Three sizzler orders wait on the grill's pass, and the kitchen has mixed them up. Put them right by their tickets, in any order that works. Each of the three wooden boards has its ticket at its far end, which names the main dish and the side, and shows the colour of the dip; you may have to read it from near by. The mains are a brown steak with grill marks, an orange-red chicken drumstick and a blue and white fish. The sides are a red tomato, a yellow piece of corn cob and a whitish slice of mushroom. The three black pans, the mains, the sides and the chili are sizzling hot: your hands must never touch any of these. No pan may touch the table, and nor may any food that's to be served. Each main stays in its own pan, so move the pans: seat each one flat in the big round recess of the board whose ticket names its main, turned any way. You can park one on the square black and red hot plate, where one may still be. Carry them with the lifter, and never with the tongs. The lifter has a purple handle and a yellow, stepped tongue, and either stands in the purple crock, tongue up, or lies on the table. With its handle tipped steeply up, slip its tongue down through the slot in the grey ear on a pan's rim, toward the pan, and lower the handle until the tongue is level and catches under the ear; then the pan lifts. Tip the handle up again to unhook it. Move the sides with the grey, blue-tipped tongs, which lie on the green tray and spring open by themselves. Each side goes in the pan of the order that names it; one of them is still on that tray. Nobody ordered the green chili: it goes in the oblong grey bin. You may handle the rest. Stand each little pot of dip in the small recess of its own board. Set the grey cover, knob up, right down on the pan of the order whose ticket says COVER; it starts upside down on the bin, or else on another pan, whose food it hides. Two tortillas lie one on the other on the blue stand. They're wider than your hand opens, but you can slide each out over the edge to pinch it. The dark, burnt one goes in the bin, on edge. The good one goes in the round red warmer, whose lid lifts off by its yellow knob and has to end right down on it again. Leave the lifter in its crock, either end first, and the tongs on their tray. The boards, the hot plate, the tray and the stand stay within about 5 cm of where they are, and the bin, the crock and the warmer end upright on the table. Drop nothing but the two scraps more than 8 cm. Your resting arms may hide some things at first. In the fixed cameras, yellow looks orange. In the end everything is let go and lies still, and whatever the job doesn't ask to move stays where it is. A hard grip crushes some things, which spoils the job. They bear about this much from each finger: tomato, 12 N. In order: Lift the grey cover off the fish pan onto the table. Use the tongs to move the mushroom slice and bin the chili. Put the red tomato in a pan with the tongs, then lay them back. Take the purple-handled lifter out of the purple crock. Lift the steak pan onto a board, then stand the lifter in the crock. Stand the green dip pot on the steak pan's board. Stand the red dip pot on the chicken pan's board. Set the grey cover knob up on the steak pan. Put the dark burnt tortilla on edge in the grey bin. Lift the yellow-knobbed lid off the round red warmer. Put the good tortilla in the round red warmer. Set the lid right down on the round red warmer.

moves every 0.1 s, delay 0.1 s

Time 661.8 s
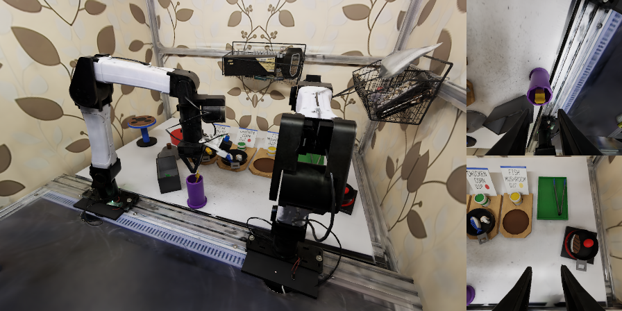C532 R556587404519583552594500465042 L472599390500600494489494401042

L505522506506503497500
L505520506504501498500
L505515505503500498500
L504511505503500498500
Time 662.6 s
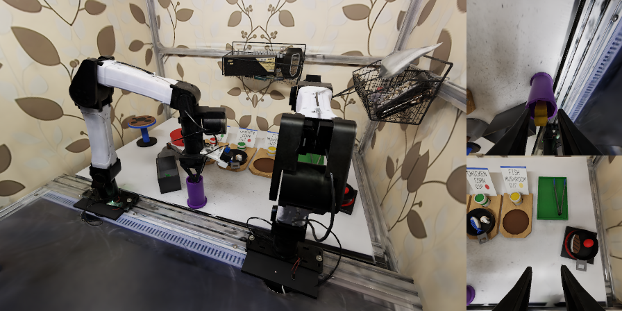C532 R556587404519583552594500465042 L473606390502600497485498401031

L499505504502500500480
L499505503502500500483
L499505503502500500482
L498505503502499501482
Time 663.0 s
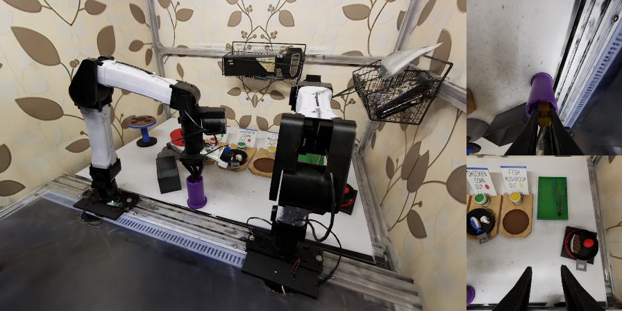C532 R556587404519583552594500465042 L473606391502600498485498401018

L498505503
L498505503
L498505503
L498505503
L498505503
L498505503
L498505503
L498505503
L498505503
L498505503
L498505503
L498505503
L498505503
L498496503501500498490
L498488503501500494490
L498489503501500497490
L500489503501500499490
L500479502
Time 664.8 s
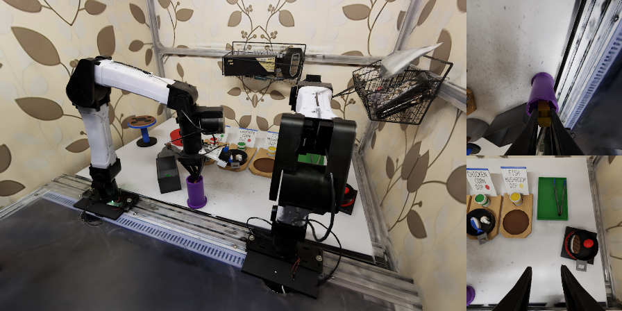C532 R557587404519583553594500465042 L473606391504600498485499401018

L499469502501499498490
R498495500503498499500 L497453501500499494490
R496491499506496498500 L492443501499499491490
R490489501510491498500 L487436501499500489490
